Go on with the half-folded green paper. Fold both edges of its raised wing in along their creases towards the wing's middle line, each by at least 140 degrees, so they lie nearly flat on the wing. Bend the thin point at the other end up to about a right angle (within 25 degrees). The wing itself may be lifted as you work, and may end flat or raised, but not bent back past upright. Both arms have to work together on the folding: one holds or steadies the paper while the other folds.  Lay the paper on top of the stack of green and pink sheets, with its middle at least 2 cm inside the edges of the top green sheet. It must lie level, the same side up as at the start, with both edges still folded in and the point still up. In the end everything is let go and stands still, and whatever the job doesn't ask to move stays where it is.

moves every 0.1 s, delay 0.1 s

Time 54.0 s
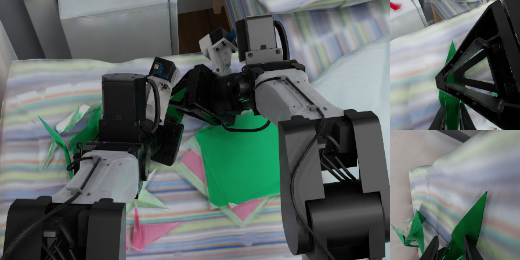C561 R484698372424561523563578502033 L483700364526572564593499463019

R502507495497500498500 L503502502
R502507495497500498500 L502502502
R502507495497501498500 L502502502
R503507496497501498500 L501502503
R503507496497501498500 L501502503
R502507495497500498500 L501501503
R502507495497501498500 L501501503
R502507496497501498500 L500501503
R502507495497501498500 L500499502
R502507495497500498500 L500497502
R503507495497501498500 L500498501
R502507495497501498500 L499498500
R502507495497501498500 L500500500
R503507496497501498500 L500500499
R502507495497501498500
R502507495497501498500
R503507495497501498500
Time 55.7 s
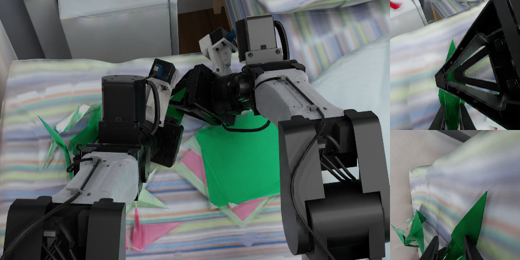C561 R484698372424561523563578502033 L483700363526572564593499463019

R502507496497500498500
R502507495497501498500
R502507495497500498500
R503507496497501498500
R503507496497501498500
R502507495497501498500 L500499500500500500514
R502507495497500498500 L500499500500500500507
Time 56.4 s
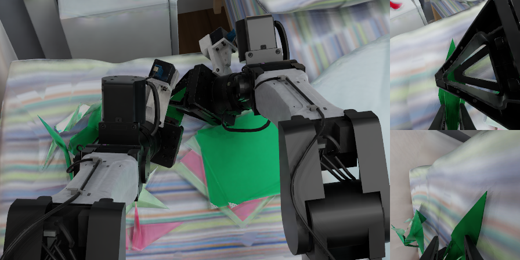C561 R484698372424561523563578502033 L483701363526573564593499463022

R502507495497500498500 L501494504
R502507495497501498500 L500494504
R502507496497501498500 L500494504
R503507496497501498500 L499495504
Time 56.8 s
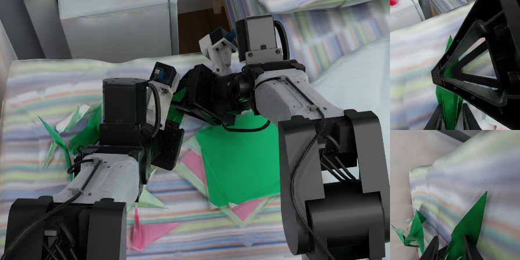C561 R484698372424561523563578502033 L483702362526573563593499463027

R502507495497501498500 L500495504
R502507495497500498500 L500492505
R502507496497501498500 L501490506502499500500
R502507496497501498500 L501489508
R502507496497501498500 L502489509
R502507495497501498500 L501488509503499500500
R503507496497501498500 L501489510504499499500
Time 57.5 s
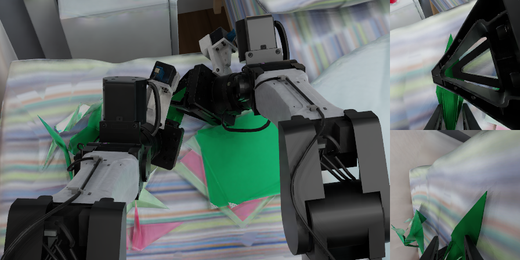C561 R484698372424561523563578502033 L483702362526574562593499463027

R502507495497501498500 L501489510504499499500
R502507495497501498500 L501489510504499499500
R502507495497500498500 L501488510504499499500
R503507496497501498500 L501489510504499499500
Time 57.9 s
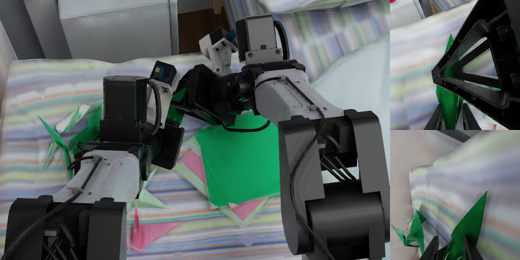C561 R484698372424561523563578502033 L483702362525575561593499463027

R502507495497501498500 L501489510505499499500
R502507496497501498500 L501489509505499499500
R502507495497501498500 L501489508505500499500
R503507495497501498500 L501489508505500499500
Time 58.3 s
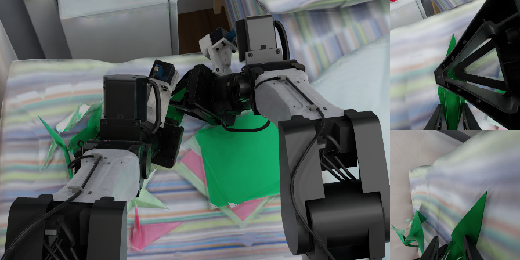C561 R484698372424561523563578502033 L482702363524575562594499465027

R502507496497500498500 L501490507504500499500
R502507496497500498500 L501490506504500500500
R502507495497501498500 L501492504
R502507495497501498500 L501494502
